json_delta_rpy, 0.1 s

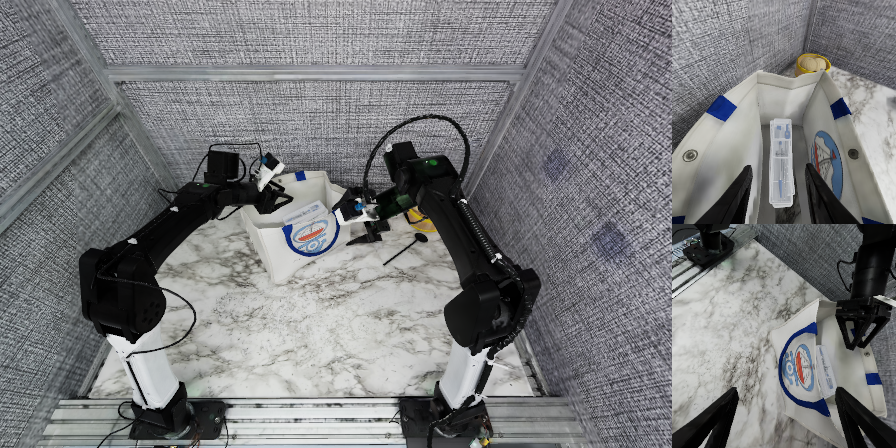R 351 -80 299, 1 79 -61, 83 33 44, 86. L 505 88 248, 47 -74 -49, -83 -56 4, 47. Camera -58 -56 795, 64 0 -77, -1 -100 0

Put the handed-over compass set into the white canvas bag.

{"right": {"position": {"x": -0.4, "y": 0.5, "z": 0.0}, "grip": 0.90}, "left": {"position": {"x": -8.7, "y": 9.9, "z": 4.4}, "rotation": {"roll": -1.9, "pitch": -1.3, "yaw": 0.8}, "grip": 0.50}}
